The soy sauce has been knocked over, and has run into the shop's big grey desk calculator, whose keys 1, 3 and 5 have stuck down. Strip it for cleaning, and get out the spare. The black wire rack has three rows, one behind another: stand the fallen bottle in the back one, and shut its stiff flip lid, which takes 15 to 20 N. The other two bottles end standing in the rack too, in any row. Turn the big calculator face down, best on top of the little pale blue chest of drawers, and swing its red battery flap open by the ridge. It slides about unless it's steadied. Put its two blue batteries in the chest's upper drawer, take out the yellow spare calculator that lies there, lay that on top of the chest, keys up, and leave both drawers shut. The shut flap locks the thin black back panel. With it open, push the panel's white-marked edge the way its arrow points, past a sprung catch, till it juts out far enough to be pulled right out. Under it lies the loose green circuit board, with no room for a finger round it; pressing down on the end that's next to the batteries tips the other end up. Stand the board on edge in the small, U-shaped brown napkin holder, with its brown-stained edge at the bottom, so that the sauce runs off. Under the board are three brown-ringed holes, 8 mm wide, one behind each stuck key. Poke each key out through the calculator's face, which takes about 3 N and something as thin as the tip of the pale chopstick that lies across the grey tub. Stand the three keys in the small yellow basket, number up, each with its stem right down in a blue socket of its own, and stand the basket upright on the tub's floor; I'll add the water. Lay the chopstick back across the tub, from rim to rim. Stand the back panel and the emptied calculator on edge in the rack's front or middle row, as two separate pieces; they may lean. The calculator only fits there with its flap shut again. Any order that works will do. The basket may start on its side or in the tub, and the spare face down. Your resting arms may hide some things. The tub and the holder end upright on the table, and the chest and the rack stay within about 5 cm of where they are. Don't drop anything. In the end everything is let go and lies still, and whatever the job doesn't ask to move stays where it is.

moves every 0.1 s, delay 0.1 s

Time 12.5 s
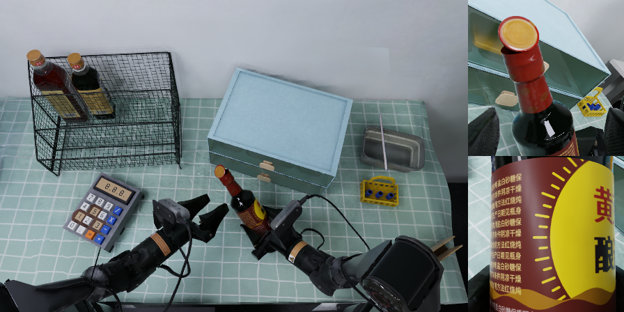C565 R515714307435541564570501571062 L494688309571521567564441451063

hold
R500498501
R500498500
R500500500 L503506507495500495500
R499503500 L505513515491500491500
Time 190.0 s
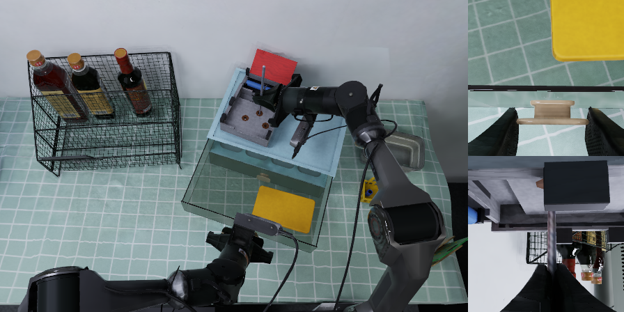C565 R516672367420549536458498409004 L510706296516583554595502470039

R494497488
R494497491
R494497493
R494497493
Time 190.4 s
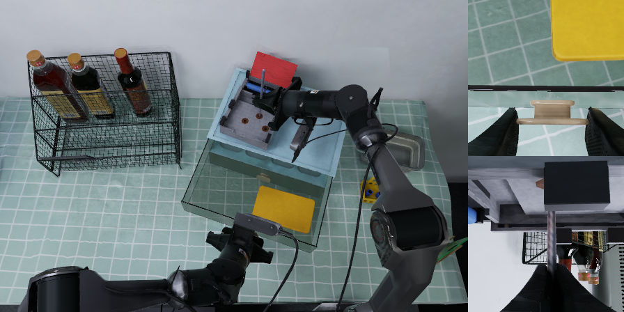C565 R516673365421549536458498409004 L510706296516583554595502470039

R494497494
R495497495
R496497496
R498497498
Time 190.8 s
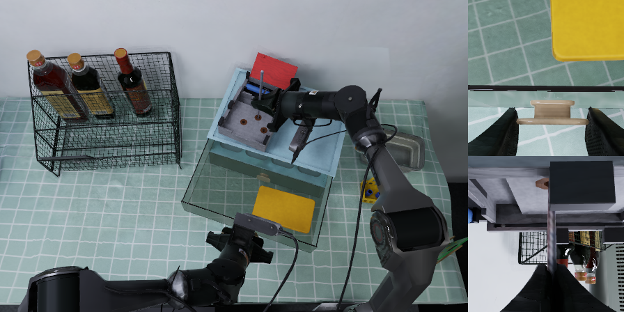C565 R515673364420549535459497409004 L510706296516583554595502470039

R499498499
R500497501
R500498501
R501498501
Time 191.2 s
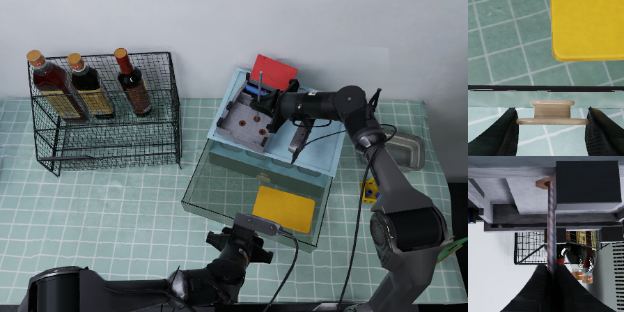C565 R514673363419549534460496409004 L510706296516583554595502470039

R501498502
R501498501
R501498501
R501498501
R500498501
R500498501
R500498501
R500498501
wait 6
R501492501 L500500500500500500540
R502485501 L500500500500500500540
R502471501 L500500500500500500540
R502462501 L500500499500500500528
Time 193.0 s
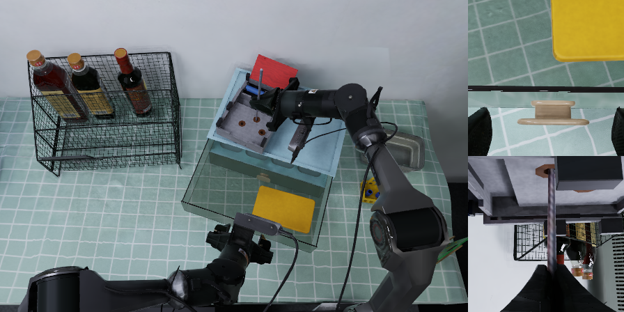C565 R514670363419548533460495409004 L510706296515583554595502470079

R503471501 L496486496499501500514
R504485501 L492472493499502501500
R504496502 L490463490498503502500
R510484504504501495497 L480459493495508505500
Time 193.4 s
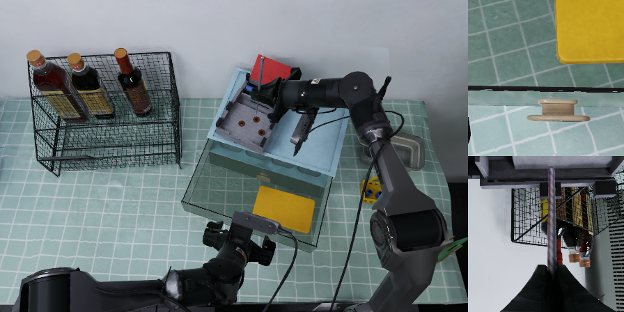C565 R514662363418548532460494408004 L509700295515583554596502471099

R516470506508500492497 L472458497493513508500
R525482507511499487497 L469459498492519508500
R533503508513499484496 L470462497492521507500
R528512508510500488497 L481476495494516504500
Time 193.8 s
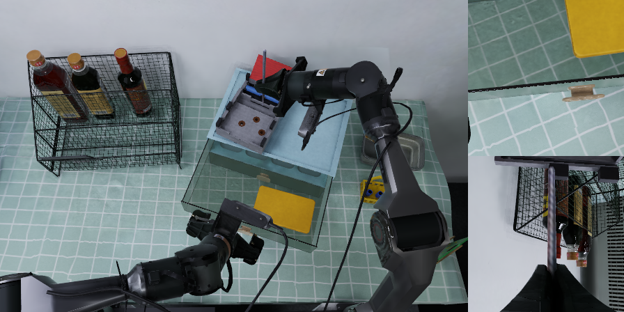C565 R517656363422552534463504407004 L501686295516587546590506458099

R531515508512499486497 L486478492495517502500
R535515508514498484497 L486476491496518500500
R541517508517497481496 L489473490497522499500
R544519508517497480497 L493473489498524498500
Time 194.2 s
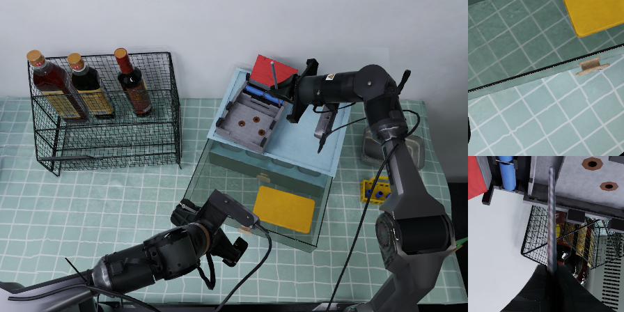C565 R526661364429560537468519407004 L495678293521590537580506441099

R544520506516495479497 L500478491499525498500
R544519505516494479497 L505483493499525498500
R544519503515493478497 L512489496498525499500
R544518501514493478497 L517494499498525500500
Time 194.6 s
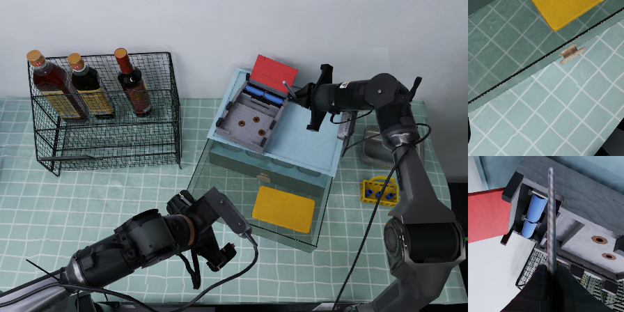C565 R539669364441569541483540410004 L494670291532591527560503420099

R544517499513492477497 L525503503497524501500
R544517498513492477497 L531511507496524502500
R544517497512491477497 L535516511496524501500
R543517496511490477496 L536518514497524499500
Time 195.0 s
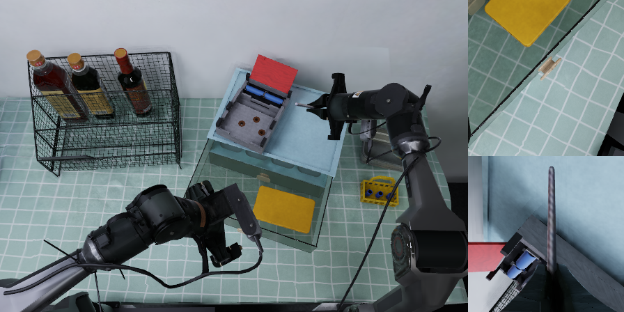C565 R550675363451576543500550413004 L502671292536592517539501408099

R543516494510489477497 L537520516498524497500
R542515493510489477497 L537521518498524496500
R531509496508492484497 L527514513499516496500
R530509496507492484497 L526514515499515494500
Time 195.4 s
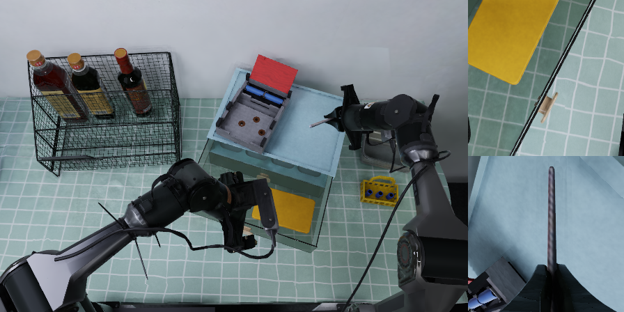C565 R561680360462581544522554419004 L512678297539592503514498401099

R532510494506491483496 L528516518499516493500
R528508495505492485497 L523513516500514494500
R530508493505491484497 L524516518501515493500
R531509491505490483497 L526518521501515491500
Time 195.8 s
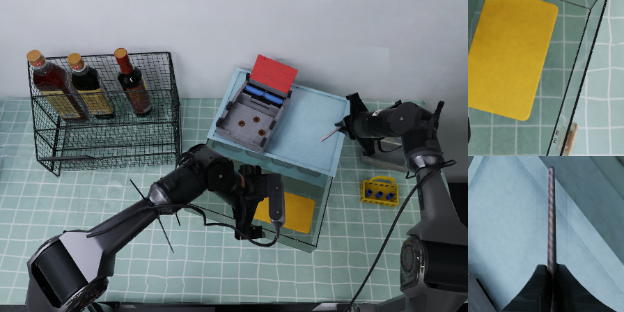C565 R568684357469585544538553424004 L519684302543590495497496400099

R528507493505492485496 L522515518501513492500
R529508492504491484497 L522518521501513490500
R530509491504489483496 L524519524502514489500
R527507492504490485497 L521516522502512490500
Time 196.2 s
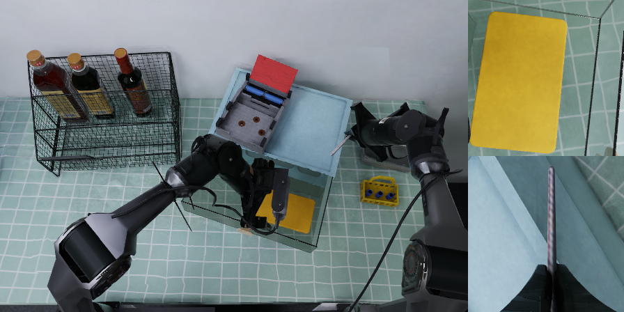C565 R575687354477588543552548430004 L525690308548587488481497402099

R529508491503489484497 L513510514502507493500
R531510490503487482497 L507503506501502496500
R535513493502485480497 L505499503500500497500
R537515497502484478497 L504499503500499497500
